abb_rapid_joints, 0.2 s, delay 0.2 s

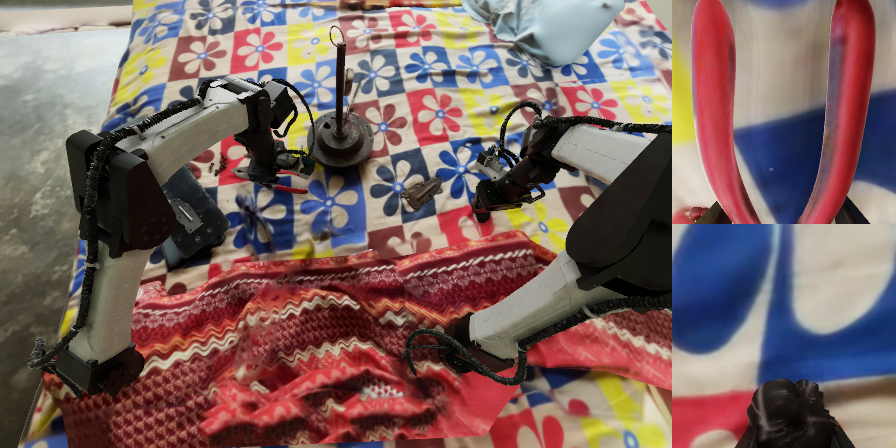R joints -27 113 77 -54 0 -33, 317 -467 19, -1 2 -100, 11 -99 -2, 36. L joints -30 146 129 -73 0 69, 422 66 14, 0 1 -100, -99 17 1, 56. Camera 60 -72 577, 37 -3 -93, -4 -100 2
T_ROB_R: MoveAbsJ [-26.7,113.5,76.5,-53.9,-0.4,-32.6], vmax, fine, tool0;
T_ROB_R: g_MoveTo 35.8;
T_ROB_L: MoveAbsJ [-30.1,145.9,128.7,-73.4,-0.5,69.5], vmax, fine, tool0;
T_ROB_L: g_MoveTo 55.7;

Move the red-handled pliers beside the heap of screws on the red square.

T_ROB_R: g_MoveTo 28.8;
T_ROB_L: MoveAbsJ [-30.1,145.9,128.0,-72.6,-0.3,70.0], vmax, fine, tool0;
T_ROB_L: g_MoveTo 40.0;
